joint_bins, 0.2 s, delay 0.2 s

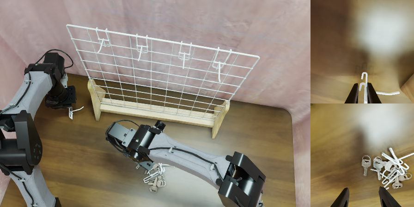R joints 62 114 93 -63 5 94, 198 37 89, 10 4 -99, -54 -84 -9, 48. L joints 1 120 92 -62 1 -9, 398 322 51, 1 0 -100, 18 -98 0, 15. Camera 16 2 947, 40 -1 -92, -1 -100 1

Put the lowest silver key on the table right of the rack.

129 132 132 126 127 129 104 128 125 135 118 128 128 71
